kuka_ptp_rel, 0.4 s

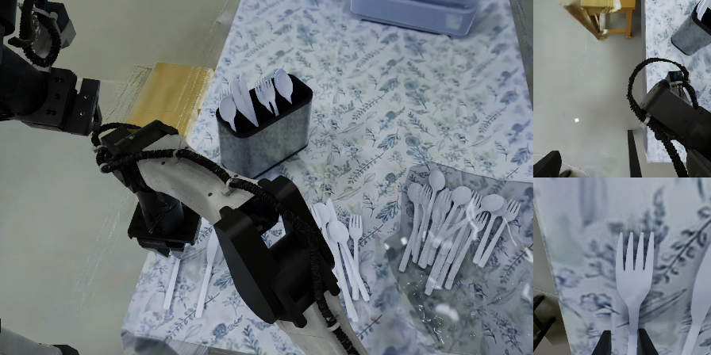R joints 55 142 126 -75 0 52, 271 161 26, -1 -1 -100, 6 -100 1, 19. L joints 13 78 99 -83 5 11, 283 278 303, 48 2 -88, 2 -100 -2, 94. Camera -143 -79 777, 62 13 -78, 20 -98 0

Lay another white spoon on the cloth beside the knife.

R: PTP_REL {A1 -0.29, A2 -1.22, A3 5.16, A4 -5.72, A5 0.33, A6 -0.66}
R: GRIP(20.1)
